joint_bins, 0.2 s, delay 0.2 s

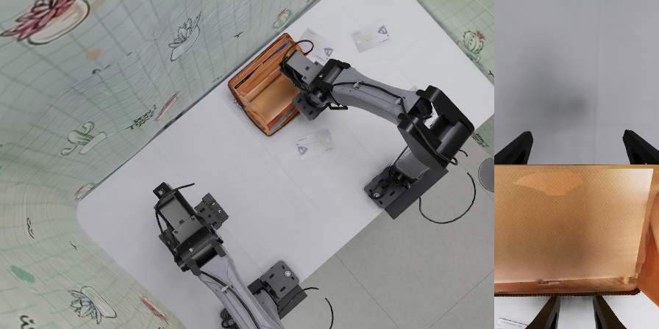R joints 11 96 55 -46 2 9, 275 -176 18, 5 -1 -100, 4 -100 1, 35. L joints -3 69 54 -59 0 -3, 240 224 118, 25 0 -97, 0 -100 0, 92. Camera 173 115 1280, 7 -5 -100, -65 -76 0

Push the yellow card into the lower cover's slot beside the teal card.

127 131 131 127 128 127 95 128 128 128 128 128 128 254
